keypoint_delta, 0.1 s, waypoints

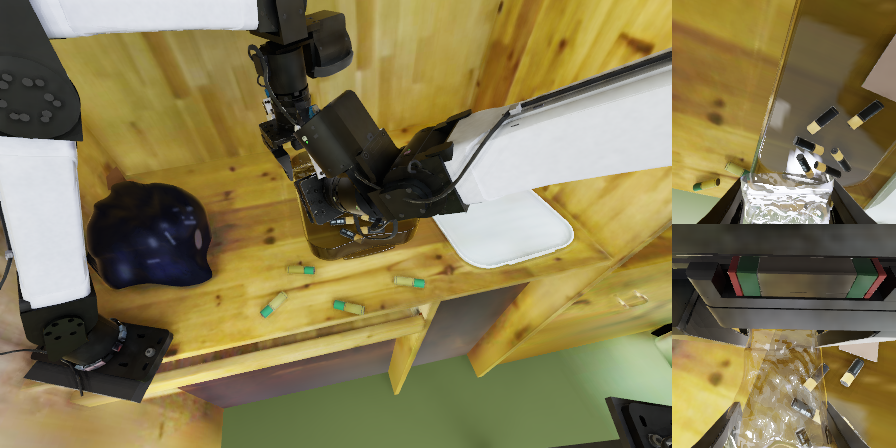R -49 316 357, -41 58 70, 86 0 51, 58. L -80 312 411, 0 100 0, 87 0 50, 56. Camera 439, -6 75 66, 100 7 0

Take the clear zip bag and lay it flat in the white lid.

R501501499514500507491499493 L499499501524500513474499485
